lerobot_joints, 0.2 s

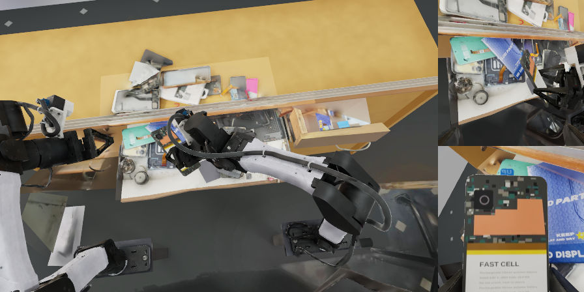R joints 51 104 70 -12 -13 29, 280 92 124, 26 68 -69, 53 -69 -48, 72. L joints 11 74 83 -79 34 5, 265 269 273, 39 -48 -78, -10 -87 48, 90. Camera 6 -10 873, 35 -2 -94, -11 -99 -2
{"right_j1.pos": 50.6, "right_j2.pos": 103.8, "right_j3.pos": 70.0, "right_j4.pos": -11.6, "right_j5.pos": -13.2, "right_j6.pos": 28.7, "right_grip.pos": 78, "left_j1.pos": 11.5, "left_j2.pos": 74.0, "left_j3.pos": 83.0, "left_j4.pos": -79.3, "left_j5.pos": 33.7, "left_j6.pos": 5.1, "left_grip.pos": 98}

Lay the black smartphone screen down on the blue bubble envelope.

{"right_j1.pos": 54.6, "right_j2.pos": 111.5, "right_j3.pos": 80.4, "right_j4.pos": -20.5, "right_j5.pos": -0.7, "right_j6.pos": 18.5, "right_grip.pos": 34, "left_j1.pos": 12.0, "left_j2.pos": 76.8, "left_j3.pos": 93.2, "left_j4.pos": -83.1, "left_j5.pos": 15.5, "left_j6.pos": 9.5, "left_grip.pos": 100}
